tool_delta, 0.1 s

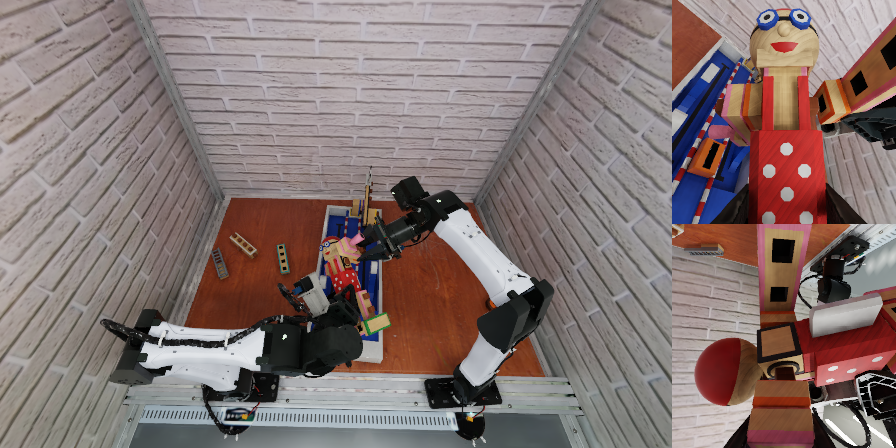R 60 563 365, -86 43 -26, 34 10 -93, 31. L 23 609 283, 33 29 90, 67 -74 -1, 46. Camera 890, 1 78 63, 100 -1 0

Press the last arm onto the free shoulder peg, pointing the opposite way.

R500500500500500500469 L500499499500500499454
